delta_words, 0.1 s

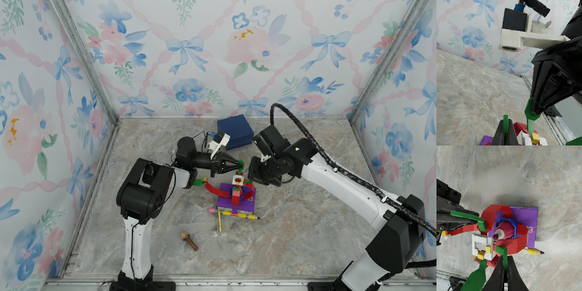R 112 699 419, -33 90 27, 91 38 -14, 3. L 69 705 474, 98 -3 -18, -17 -41 -90, 3. Camera 881, 0 78 62, 100 0 0

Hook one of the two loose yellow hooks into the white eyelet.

R right 1 up 1 tipaway 0 close 3 L down 1 open 20
